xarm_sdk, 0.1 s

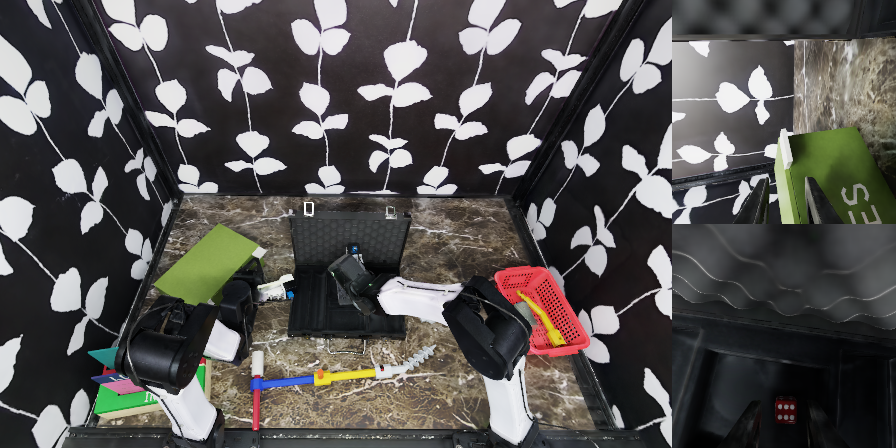R 382 -5 37, 62 8 -78, 13 -99 0, 30. L 397 252 103, 98 -1 -21, -21 1 -98, 26. Camera -114 51 893, 64 -1 -77, 0 -100 1
right.set_servo_cartesian([381.8, -5.1, 37.1, -179.7, -38.8, 7.1])
right.set_gripper_position(283)
left.set_servo_cartesian([397.1, 252.0, 103.1, -102.0, 0.4, -90.8])
left.set_gripper_position(247)

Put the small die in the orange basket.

right.set_servo_cartesian([386.0, -3.3, 30.2, -179.1, -39.6, 7.0])
right.set_gripper_position(279)
left.set_servo_cartesian([397.5, 252.3, 102.9, -102.1, 0.4, -90.7])
left.set_gripper_position(257)
